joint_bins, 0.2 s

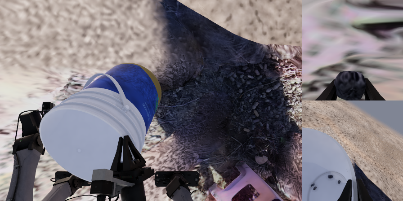R joints 49 68 89 -34 39 -20, 295 -44 453, 97 18 -19, 25 -85 46, 10. L joints 16 90 48 -41 1 12, 256 306 11, 10 2 -99, 8 -100 -1, 42. Camera 428 -104 948, -7 -1 -100, 0 -100 1

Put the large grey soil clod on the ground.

128 128 128 128 128 128 0 128 128 128 128 128 128 105
